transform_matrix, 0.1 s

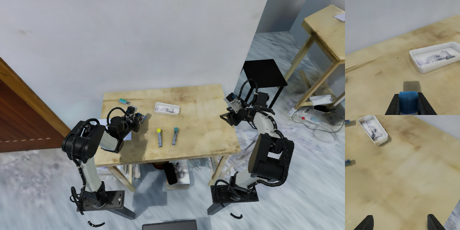R 357 -311 157, 55 55 -63, 70 -72 -2, 58. L 419 144 82, 83 -49 -27, -51 -86 -2, 20. Camera -166 -30 959, 55 -1 -84, -5 -100 -2
right matrix: 0.463 0.696 0.549 0.357 0.428 -0.718 0.549 -0.311 0.776 -0.019 -0.630 0.157; gripper: 0.058
left matrix: 0.222 -0.512 0.830 0.419 -0.158 -0.859 -0.487 0.144 0.962 -0.023 -0.272 0.082; gripper: 0.020

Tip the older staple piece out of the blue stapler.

right matrix: 0.463 0.697 0.548 0.357 0.429 -0.717 0.549 -0.311 0.775 -0.019 -0.631 0.157
left matrix: 0.167 -0.501 0.849 0.415 -0.097 -0.865 -0.492 0.149 0.981 0.000 -0.193 0.084; gripper: 0.000
